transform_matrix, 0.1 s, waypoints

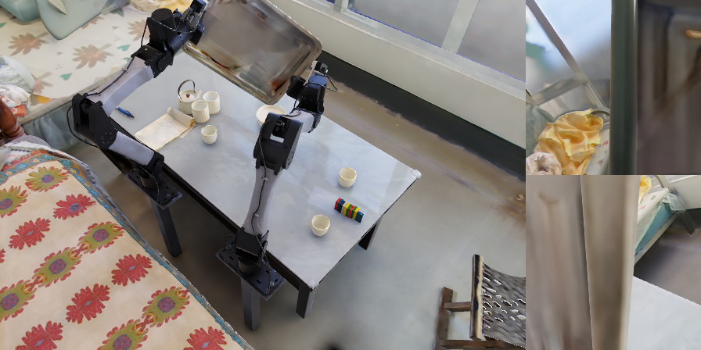R 537 60 242, 51 86 -8, 66 -44 -61, 10. L 357 302 469, 96 27 10, 28 -81 -52, 11. Camera -387 -638 1106, 47 43 -77, 68 -74 0
right matrix: 0.557 0.657 0.507 0.537 -0.259 -0.443 0.858 0.060 0.789 -0.610 -0.076 0.242; gripper: 0.010
left matrix: 0.060 0.282 0.957 0.357 -0.528 -0.805 0.270 0.302 0.847 -0.521 0.101 0.469; gripper: 0.011

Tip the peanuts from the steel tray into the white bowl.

right matrix: 0.751 0.504 0.428 0.495 -0.075 -0.578 0.812 0.015 0.657 -0.642 -0.397 0.238; gripper: 0.000
left matrix: 0.285 0.152 0.946 0.365 -0.318 -0.916 0.243 0.303 0.904 -0.370 -0.213 0.441; gripper: 0.000
